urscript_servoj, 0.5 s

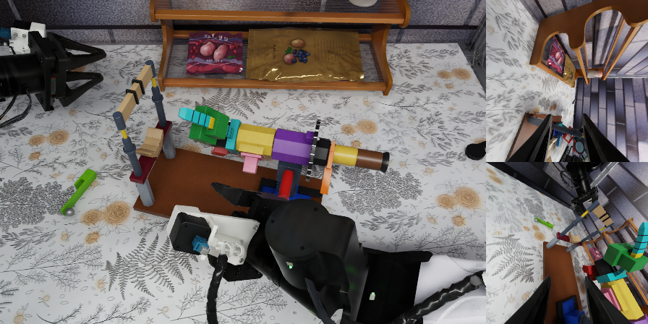R joints 66 79 31 29 21 -37, 219 31 152, 69 65 -33, 66 -37 65, 50. L joints 7 103 66 2 54 -54, 467 229 174, 58 -74 -34, 11 -34 93, 46. Camera -30 4 590, 59 -2 -81, -2 -100 1
servoj([1.1494, 1.3858, 0.5413, 0.5019, 0.3658, -0.6375]) # right
rq_move(121) # right
servoj([0.1294, 1.7999, 1.1553, 0.0343, 0.9445, -0.9393]) # left
rq_move(132) # left

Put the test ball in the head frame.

rq_move(122) # right
servoj([0.0858, 1.8914, 1.3544, -0.3400, 0.7306, -0.6694]) # left
rq_move(130) # left
